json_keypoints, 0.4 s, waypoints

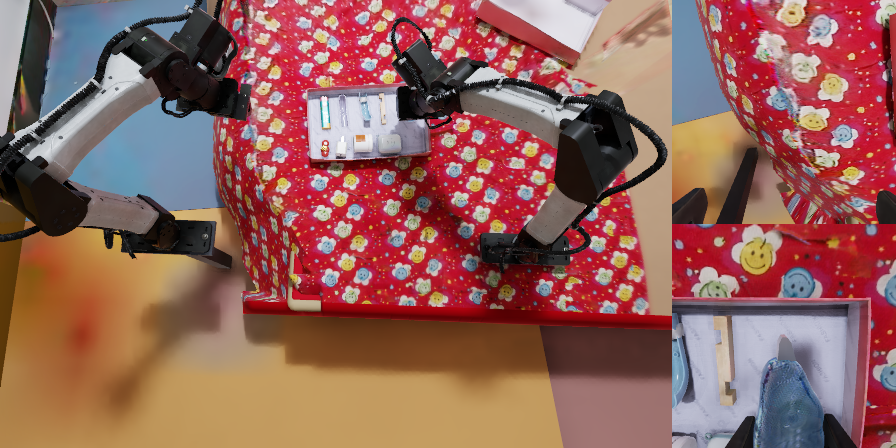R 309 -138 85, 37 11 -92, 12 -99 -7, 39. L 242 254 184, 24 -10 -97, -15 -99 6, 93. Camera -161 10 917, 22 1 -98, 4 -100 -1
{"right": {"points": [264.5, -151.7, 196.2, 305.0, -109.2, 87.4, 312.2, -167.6, 83.3]}, "left": {"points": [213.3, 266.1, 299.5, 233.5, 198.6, 187.1, 250.7, 310.2, 180.1]}}

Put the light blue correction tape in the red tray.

{"right": {"points": [268.1, -148.7, 190.9, 311.1, -125.7, 80.8, 313.5, -145.5, 79.4]}, "left": {"points": [213.5, 265.8, 299.6, 234.0, 197.9, 187.3, 251.6, 310.3, 180.4]}}
